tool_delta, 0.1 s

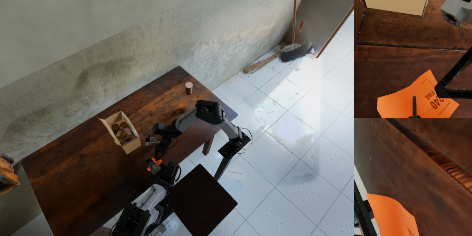R -120 1135 439, -42 59 -69, 28 81 51, 0. L -128 1089 374, -44 61 66, 76 -14 64, 2. Camera 1147, 0 84 54, 100 0 0

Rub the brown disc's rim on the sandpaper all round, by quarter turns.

R495512503495499503500 L518521498493532491498
